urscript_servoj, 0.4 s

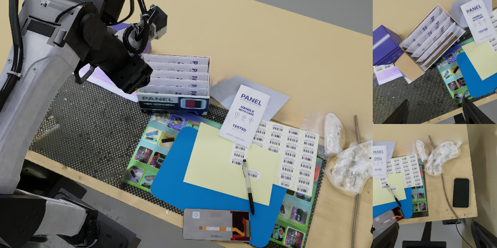R joints -13 77 99 -85 -6 -12, 274 -271 307, 48 1 -88, 2 -100 0, 92. L joints 8 86 95 -79 7 26, 317 258 253, 37 -6 -93, -30 -95 -6, 64. Camera 69 -6 780, 35 20 -92, 50 -87 0
servoj([-0.2238, 1.3460, 1.7310, -1.4800, -0.1068, -0.2064]) # right
rq_move(0) # right
servoj([0.1447, 1.4959, 1.6561, -1.3736, 0.1210, 0.4536]) # left
rq_move(77) # left

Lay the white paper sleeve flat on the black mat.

servoj([0.0672, 1.6545, 1.6621, -1.3059, 0.0746, 0.7723]) # left
rq_move(132) # left
